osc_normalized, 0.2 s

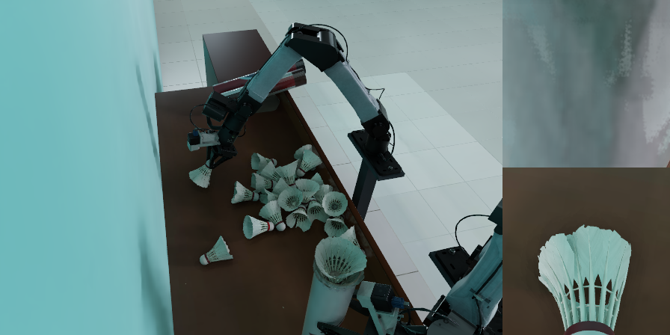R 476 -360 89, 51 5 -86, 17 -98 4, 25. L 346 248 250, 74 -67 -7, -67 -74 2, 66. Camera 552 524 875, -17 -72 -68, -97 23 0

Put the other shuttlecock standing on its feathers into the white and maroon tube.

[0.041, 0.007, -0.027, 0.041, -0.210, -0.003, 0.57, 0.000, 0.000, 0.000, 0.000, 0.000, 0.000, -0.29]
